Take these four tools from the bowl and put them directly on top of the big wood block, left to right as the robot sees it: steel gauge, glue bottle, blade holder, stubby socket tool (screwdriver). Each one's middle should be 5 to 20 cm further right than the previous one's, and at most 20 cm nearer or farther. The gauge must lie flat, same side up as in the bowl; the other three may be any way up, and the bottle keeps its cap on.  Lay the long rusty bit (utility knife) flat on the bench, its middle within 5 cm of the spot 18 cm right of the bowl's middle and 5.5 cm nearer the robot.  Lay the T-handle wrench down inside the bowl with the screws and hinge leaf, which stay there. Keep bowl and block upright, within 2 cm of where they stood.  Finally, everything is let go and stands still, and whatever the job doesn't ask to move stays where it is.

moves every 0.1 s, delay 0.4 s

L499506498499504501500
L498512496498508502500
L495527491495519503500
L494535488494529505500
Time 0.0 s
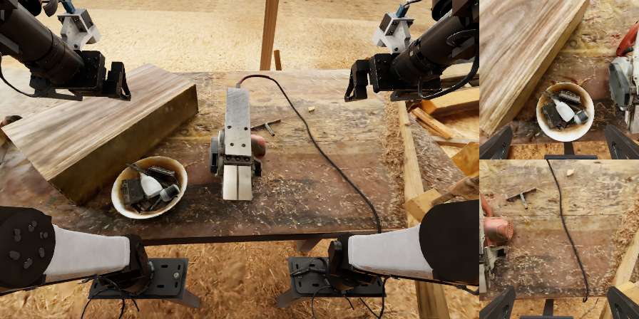C551 R570562344500587549600499502095 L433561341498587548600501502095

L493547485493541506500
L494553484492550507500
L493558483492555507500
L493559484492558507500
L492561486492558507500
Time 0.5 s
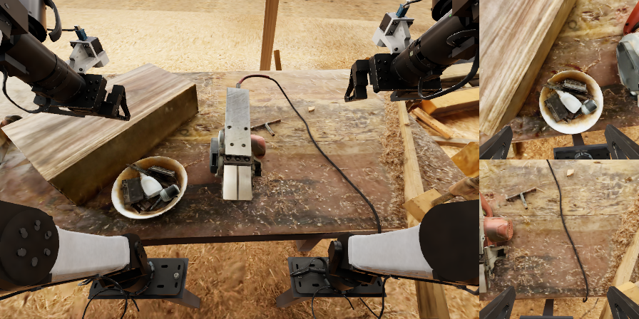C551 R570562344500587549600499502095 L430575336503593536598503483095

L492562487492556506500
L492554490495547506500
L491547492496539506500
L493532497499526504500
L495522500500516503500
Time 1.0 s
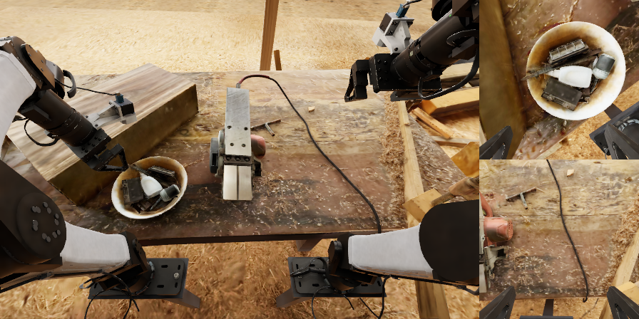C551 R570562344500587549600499502095 L427603326515598510564499423095

L497511501501509501500
L499505500500505500500
L501503498499503499500
L502503497
L502502496
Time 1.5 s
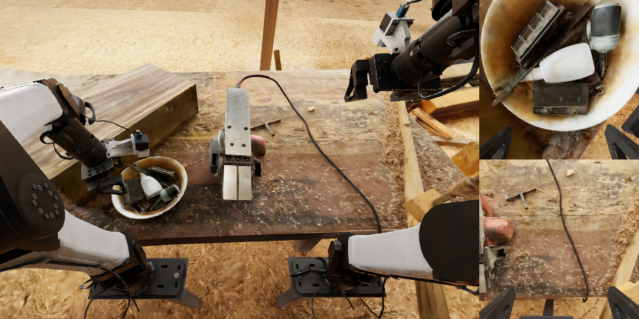C551 R570562344500587549600499502095 L424614325512599505542500409095

L502503495498502498500
L503502495
L502501496
L502500497
L502500497
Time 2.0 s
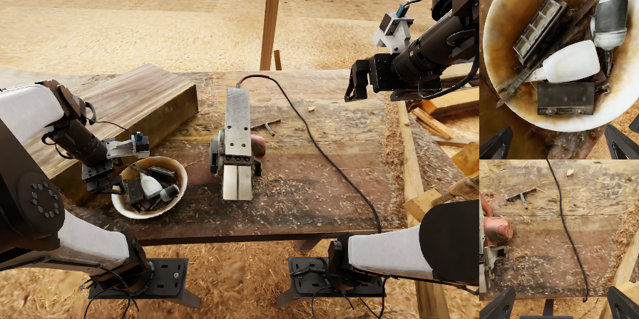C551 R570562344500587549600499502095 L424614326511599506540501408095

L502500498
L502500499
hold
hold
hold
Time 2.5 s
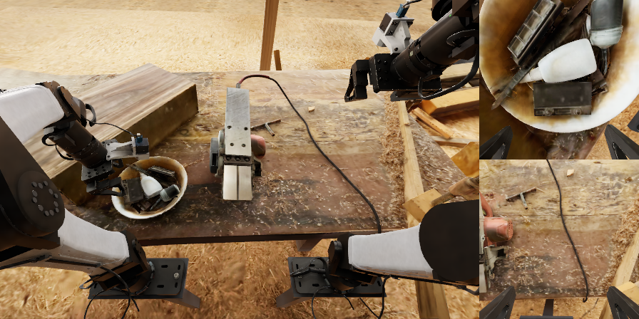C551 R570562344500587549600499502095 L424615325512599505539500408095

L502504500
L502508500
L503517501500499500500
L503524504
L503528506502499501500
L502528509503498502500
L500520512505498502500
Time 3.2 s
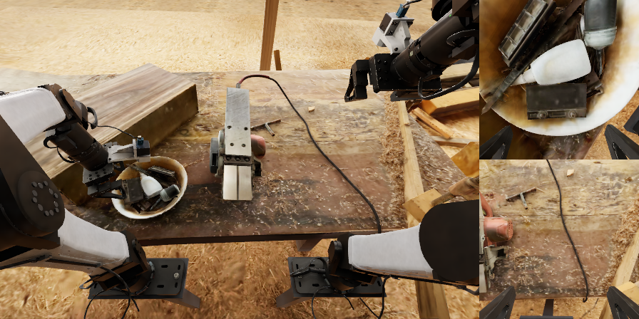C551 R570562344500587549600499502095 L425617323514599502539497408095

L498515513505498503500
L499512508502498502500
L499508506
L498503507502499502500
L497501506502499502500
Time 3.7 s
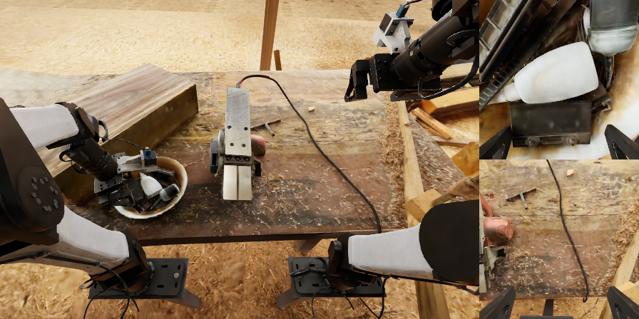C551 R570562344500587549600499502095 L427626323514599503540497408095

L498501505
L498501505
L498501504501499502460
L499500503501499501460
L499500501500500501460
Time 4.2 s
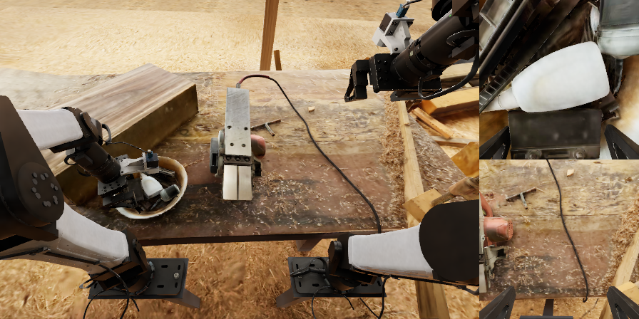C551 R570562344500587549600499502095 L427628324514599503540497409095

L499500501500500501460
L499500501501500501460
L499496501
L499492501
L499481501
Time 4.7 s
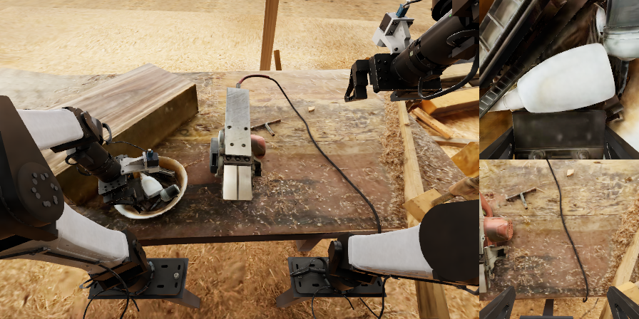C551 R570562344500587549600499502095 L427628324513599504541498409083

L499471501
L499460502
L499455501
L500462498
L502470494
L502480492
L502485494
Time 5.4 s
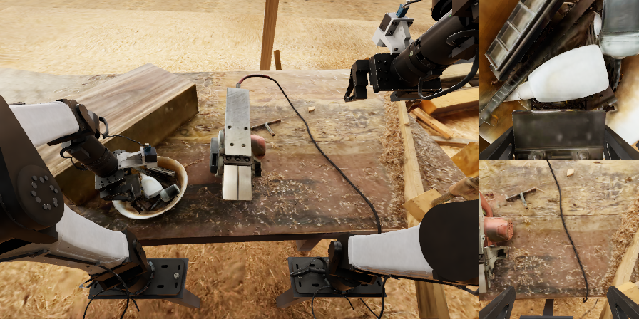C551 R570562344500587549600499502095 L426621326512599505541500409083

L501487497
L499487499
L499487500
L499487500
L499489500
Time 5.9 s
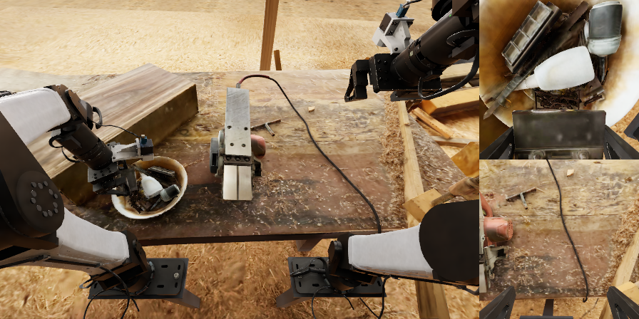C551 R570562344500587549600499502095 L427617325514599503541497409083

L499494499
hold
hold
hold
hold
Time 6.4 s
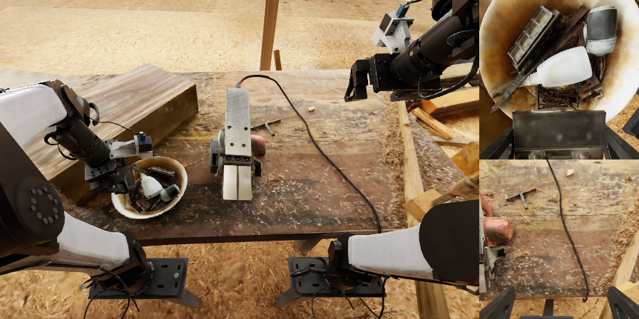C551 R570562344500587549600499502095 L427613325512599505541500409083

hold
L496493501500497500490
L493487501501493500490
L483470501502484499490
L476458498502475498490
L465451503503465497490
L461452507503460495490
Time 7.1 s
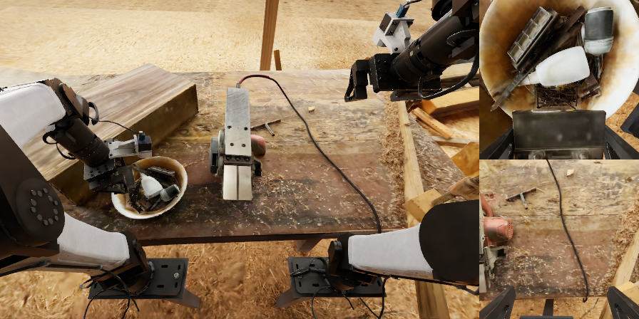C551 R570562344500587549600499502095 L425611325512599506544500410083

L453469518502456493490
L448485529502455491490
L442500540503454490490
L437505547505453492490
L432506551507452493490
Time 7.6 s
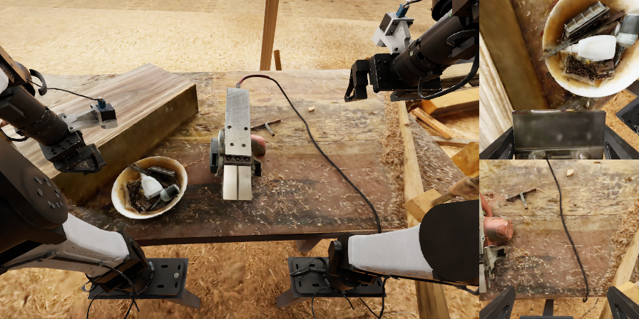C551 R570562344500587549600499502095 L406591329504598517578508438083

L429505554509451495490
L427505554509451496490
L428506552509452497490
L439512543507458497490
L451518532505464496490
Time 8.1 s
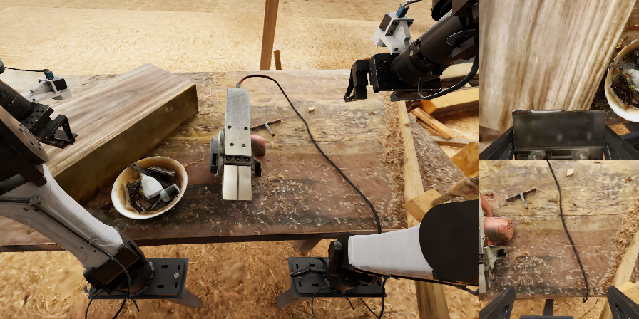C551 R570562344500587549600499502095 L383591344500598521599503484083

L469523516502474496490
L479524509501481497490
L487521503500488498490
L488518504501492500490
L489517504501495501490
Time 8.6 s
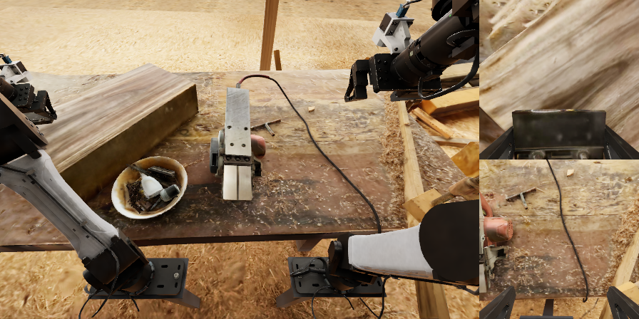C551 R570562344500587549600499502095 L361595361491596528596501529083

L489514504501496501490
L489508504502497502490
L489505505503497503490
L489506504502497502490
L490505504502497502490
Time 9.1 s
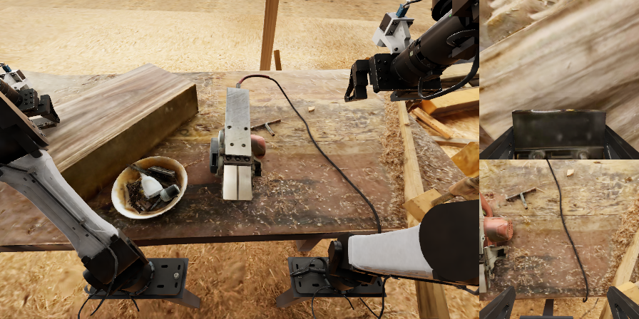C551 R570562344500587549600499502095 L360599361492597525593498537083

L490503504502497502514
L491503503502497502512
L493504502501498502511
L497505500
L500505499
